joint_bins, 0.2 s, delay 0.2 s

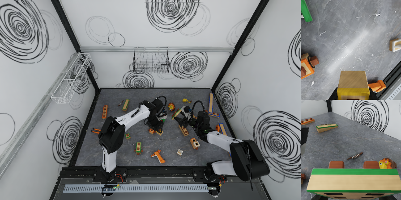R joints 12 78 28 31 -31 -12, 345 -138 147, 67 68 -30, 72 -70 2, 63. L joints -41 110 90 -64 22 -2, 243 2 112, -18 -36 -92, -63 -68 39, 32. Camera -126 65 886, 64 -1 -77, 0 -100 1

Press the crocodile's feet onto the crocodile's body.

128 128 128 128 128 128 139 117 129 110 137 113 128 50
